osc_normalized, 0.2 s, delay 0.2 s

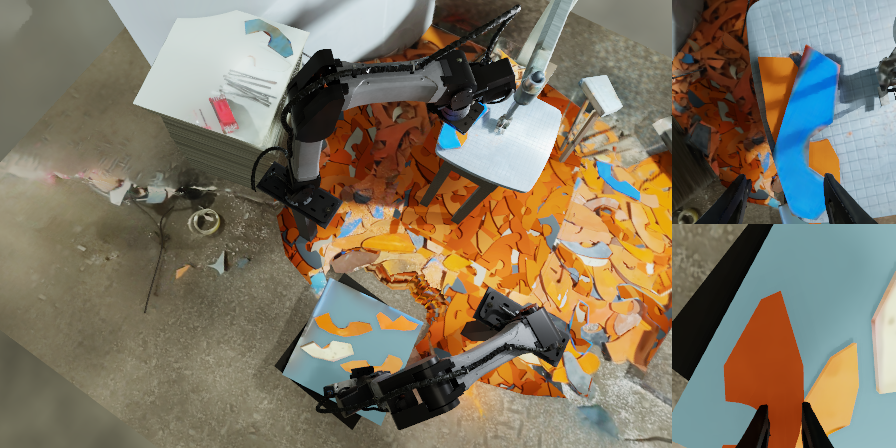R -327 -73 117, -13 18 -97, 78 63 1, 24. L 299 72 587, 41 -3 -91, -12 -99 -2, 55. Camera -266 35 1420, 24 15 -96, 53 -85 0

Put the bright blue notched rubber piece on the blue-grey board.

[0.007, -0.002, -0.009, -0.002, -0.003, 0.002, 1.00, 0.001, -0.001, 0.002, 0.000, 0.000, 0.000, -0.19]
